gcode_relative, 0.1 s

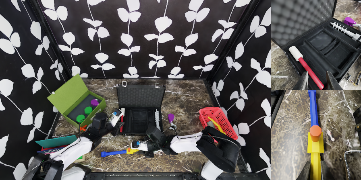R 152 29 20, -2 72 -69, 100 5 3, 16. L 290 134 108, 63 -57 -53, -68 -73 -2, 33. Camera -114 51 893, 64 -1 -77, 0 -100 1

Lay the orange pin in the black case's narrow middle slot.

T1 G91 G1 X0.4 Y0.0 Z-0.2 A0.0 B0.0 C0.0 S0.0
T2 G91 G1 X-10.6 Y-0.1 Z0.6 A-1.0 B-0.2 C-3.9 S33.0
